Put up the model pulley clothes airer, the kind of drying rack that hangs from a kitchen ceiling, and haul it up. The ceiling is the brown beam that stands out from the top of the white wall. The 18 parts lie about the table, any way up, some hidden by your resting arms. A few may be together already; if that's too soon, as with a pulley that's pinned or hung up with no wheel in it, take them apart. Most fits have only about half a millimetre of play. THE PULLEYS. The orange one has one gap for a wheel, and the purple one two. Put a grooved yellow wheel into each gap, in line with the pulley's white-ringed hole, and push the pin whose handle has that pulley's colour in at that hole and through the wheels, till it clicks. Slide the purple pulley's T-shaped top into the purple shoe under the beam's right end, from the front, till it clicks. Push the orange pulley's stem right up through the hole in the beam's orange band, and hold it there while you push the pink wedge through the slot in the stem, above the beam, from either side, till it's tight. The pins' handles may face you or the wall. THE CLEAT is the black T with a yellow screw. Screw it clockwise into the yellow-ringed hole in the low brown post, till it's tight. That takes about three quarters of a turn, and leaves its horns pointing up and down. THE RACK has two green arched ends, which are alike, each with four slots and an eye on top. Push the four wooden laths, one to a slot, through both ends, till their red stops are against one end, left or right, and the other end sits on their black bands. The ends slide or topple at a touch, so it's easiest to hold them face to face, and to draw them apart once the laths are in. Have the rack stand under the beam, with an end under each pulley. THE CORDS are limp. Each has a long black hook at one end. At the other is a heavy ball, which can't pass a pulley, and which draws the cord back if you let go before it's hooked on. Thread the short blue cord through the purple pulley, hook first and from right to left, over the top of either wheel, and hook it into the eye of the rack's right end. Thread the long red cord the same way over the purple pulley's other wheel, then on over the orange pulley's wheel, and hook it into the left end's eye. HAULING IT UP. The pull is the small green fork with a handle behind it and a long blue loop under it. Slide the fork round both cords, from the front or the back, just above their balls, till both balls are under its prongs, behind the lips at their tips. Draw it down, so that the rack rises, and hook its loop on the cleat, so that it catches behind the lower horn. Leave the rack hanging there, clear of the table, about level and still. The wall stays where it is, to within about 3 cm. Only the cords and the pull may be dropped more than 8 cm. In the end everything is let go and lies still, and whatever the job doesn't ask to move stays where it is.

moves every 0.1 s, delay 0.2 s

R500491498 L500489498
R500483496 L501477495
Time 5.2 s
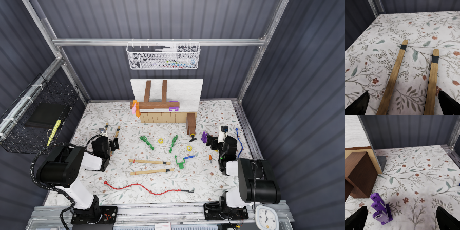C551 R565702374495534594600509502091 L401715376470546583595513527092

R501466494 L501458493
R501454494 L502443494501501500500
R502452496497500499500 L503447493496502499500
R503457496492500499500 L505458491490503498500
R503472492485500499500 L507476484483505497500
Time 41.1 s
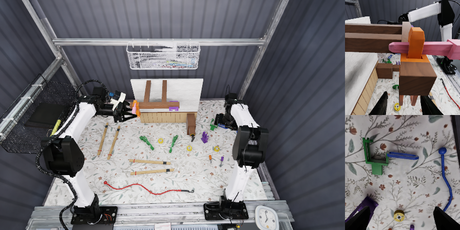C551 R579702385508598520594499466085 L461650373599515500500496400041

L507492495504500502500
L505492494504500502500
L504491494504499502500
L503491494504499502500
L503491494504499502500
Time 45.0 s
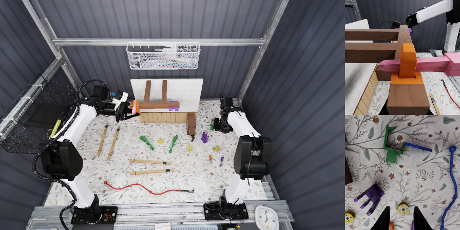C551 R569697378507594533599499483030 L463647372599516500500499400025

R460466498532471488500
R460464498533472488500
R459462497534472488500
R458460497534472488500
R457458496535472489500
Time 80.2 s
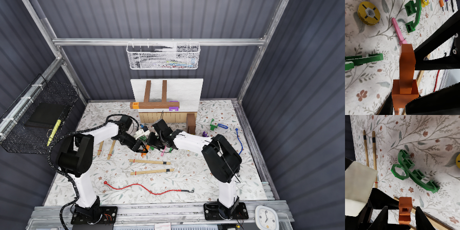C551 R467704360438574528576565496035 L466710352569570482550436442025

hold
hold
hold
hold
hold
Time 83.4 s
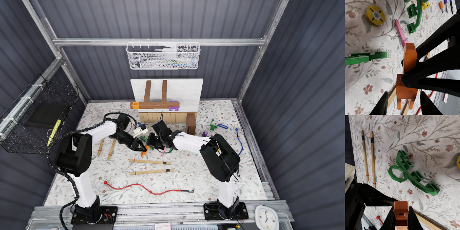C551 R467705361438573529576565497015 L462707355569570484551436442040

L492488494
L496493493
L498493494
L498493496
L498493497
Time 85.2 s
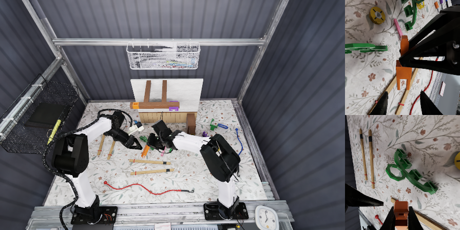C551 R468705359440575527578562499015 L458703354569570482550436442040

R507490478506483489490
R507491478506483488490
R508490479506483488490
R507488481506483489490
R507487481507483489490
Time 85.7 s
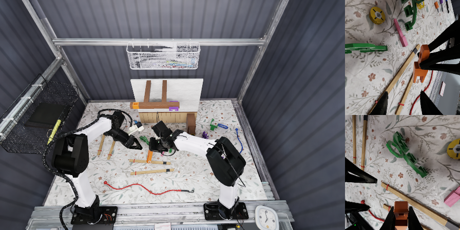C551 R473703351447582520585550518015 L458703354569570482550436442040

R508487481507483488490
R508488479506483488490
R508488479506483488490
R509489480506484488490
R510489479506484487490
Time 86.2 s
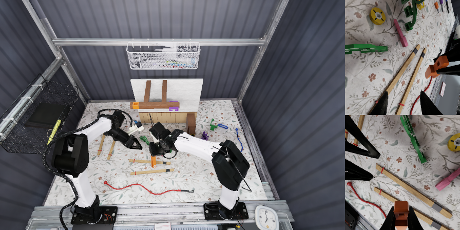C551 R476700343455588516585536539015 L458703354569570482550436441040

R510490480506484487490
R510491481506483487490
R510492482506483487490
R511493482505484487490
R511493483505484487490
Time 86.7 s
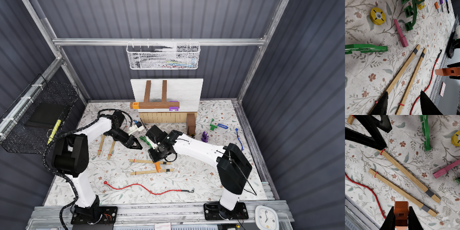C551 R479697335465593514578521558015 L458703354569570482550436442040

R512494485505483487490
R512494486504483487490
R513495486504483487490
R513496487503483488490
R513498488503482487490
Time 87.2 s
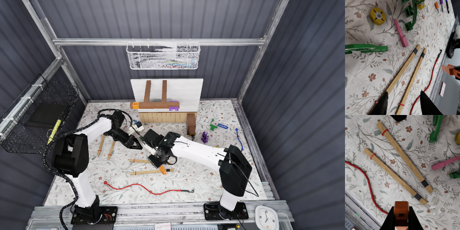C551 R482696329475596513568508573015 L458703354569570482550436442040

R513498489502482487490
R512498489502482487490
R513500490501482487490
R514504491500482487490
R514505492500481486490
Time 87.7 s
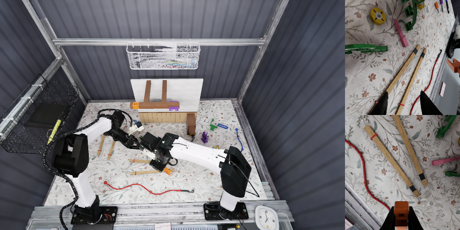C551 R486696325484598512551498586016 L458703354569570482550436442040

R513506492499481486490
R513508493499481486490
R513511493498481485490
R514515494497481484490
R514516493497481483490
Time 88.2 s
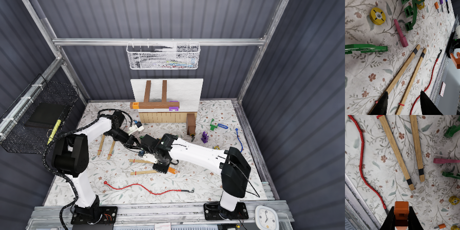C551 R490696323492599512528491596016 L458703354569570482550436442040

R514515493497481483490
R514514493497481483490
R514514494497481483490
R515514494498481483490
R515515494498480483490
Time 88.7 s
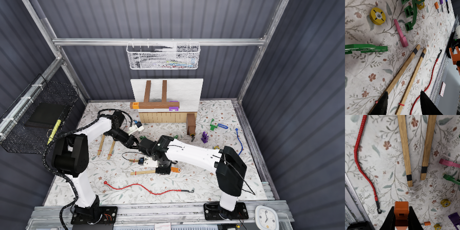C551 R493699322503599511504489599016 L458703354569570482550436442040

R516516494498480483490
R518518493497481482490
R521520493497481481490
R523523492497481480490
R523525491497481479490
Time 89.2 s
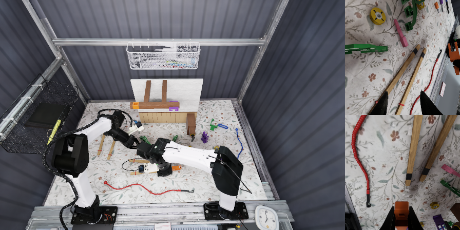C551 R494701322509599514482488598016 L458703354569570482550436442040

R522526492497481479490
R521526493497481479490
R519526495497486483490
R516525496497490486490
R514523496497493488490
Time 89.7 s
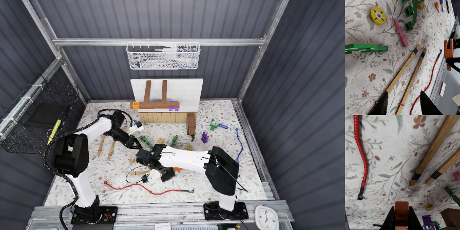C551 R498708320520596517458493590016 L458703354569570482550436442040

R512521496498495489490
R512521496498496490490
R513520495498497490490
R513520495497497489490
R513519495497497489490
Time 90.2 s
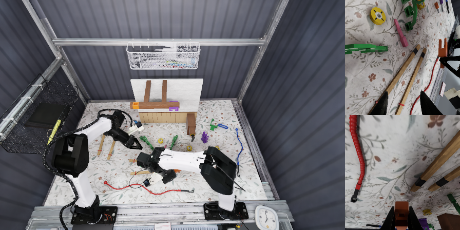C551 R499712320522596518453494588016 L458703354569570482550436442040

R513516495497498490490
R513513495498498490490
R513511495498499490490
R513510495498499490490
R514511495497499490490
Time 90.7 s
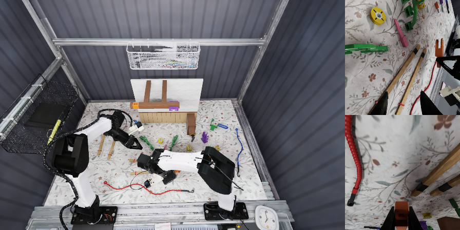C551 R499714320522596519451494587015 L458703354569570482550436442040

R514511495497499490490
R513509495497499491490
R511504495498500493490
R508500496499500496490
R505499497
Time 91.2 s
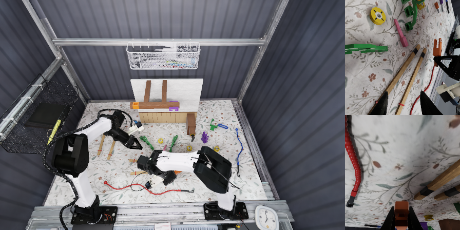C551 R501717320528594517450499587015 L458703354569570482550436442040

R503499499
hold
hold
R500504500
R499508500
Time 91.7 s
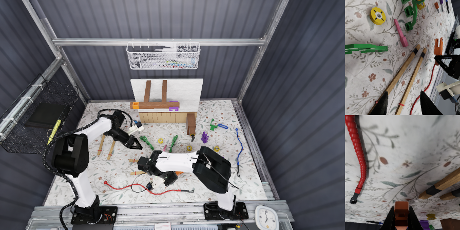C551 R502717319530594517450501587015 L458703354569570482550436442040

R499511501
R496512502
R494510503
R493509503
R493507503
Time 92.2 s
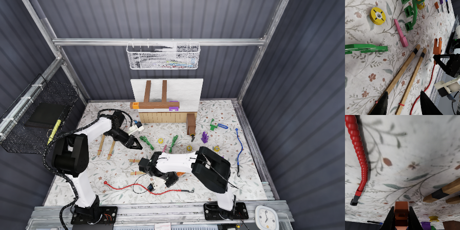C551 R504719318532593516450502587015 L458703354569570482550436442040

R494508503
R494508503
R494508503
R494507503
R495506502
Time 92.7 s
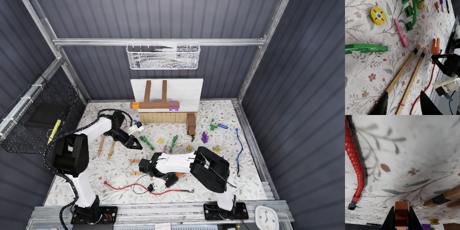C551 R504721318532593516450502587015 L458703354569570482550436442040

R495505503
R495504503
R494503503
R495503503
R495503502
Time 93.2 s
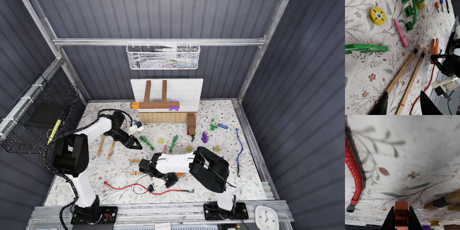C551 R503722318531594516450502587015 L458703354569570482550436442040

R497502502
R498501501
hold
hold
hold
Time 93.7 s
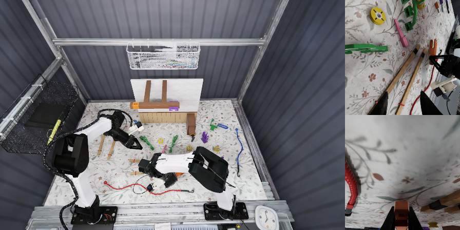C551 R502723319530594517450500587015 L458703354569570482550436442040

R500500500500500500517
R500500500500500500516
R500500500500500500514
hold
hold
hold
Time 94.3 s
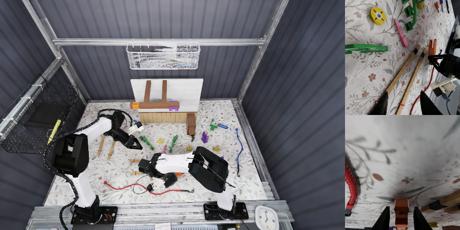C551 R502723319530594517450500587030 L458703354569570482550436442040

R500499500
R500498500
R499495499
R498491498
R495484497
R493476496
R489465494
R489458491
R503455498500512502500
R517456505502524505500
R532465509503534508500
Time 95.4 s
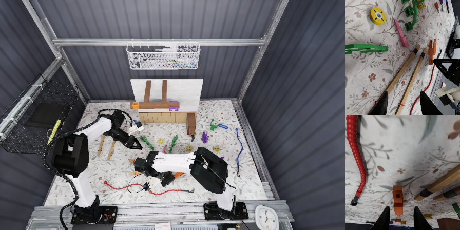C551 R498715318529594518450499587030 L458703354569570482550436442040

R538472512504539510500
R539483510504540511500
R538491509504539511500
R535494511505539512500
R530493514507539514500
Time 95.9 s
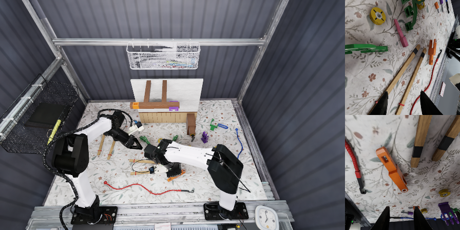C551 R512706324529595511495490599030 L458703354569570482550436442040

R527492517508539516500
R525493518509539516500
R525494519509539516500
R525494519509539516500
R525494520509539516500
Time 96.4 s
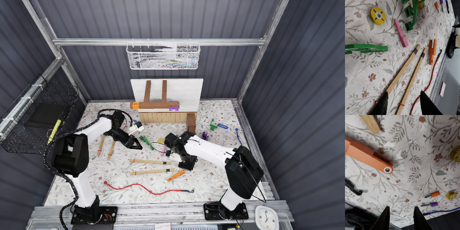C551 R528706330522597506546484587030 L458703354569570482550436442040

R525494521510538516500
R524494521510538515500
R524494522510537515500
R523494524511538515500
R524495526511538515500
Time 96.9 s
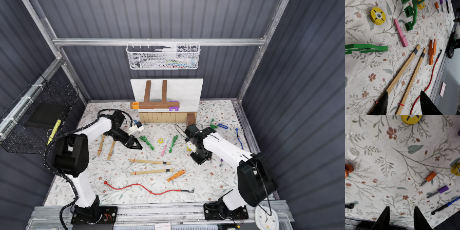C551 R542705336514599506582485555030 L458703354569570482550436442040

R524499526512537515500
R525502527512537515500
R517513525512528513500
R509521524511520510500
R499524521510510508500
